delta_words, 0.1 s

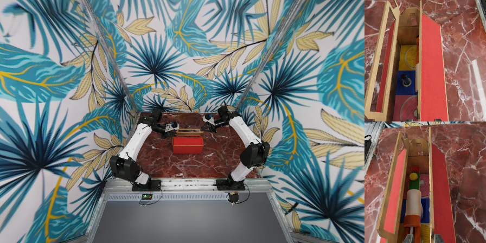R 160 619 430, -86 51 -4, 1 8 100, 18. L -40 615 378, 78 62 4, -1 6 -100, 18. Camera 890, 1 78 63, 100 -2 0

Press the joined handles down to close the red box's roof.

R up 2 away 2 tipaway 1 ccw 1 open 1 L left 1 up 1 away 8 ccw 1
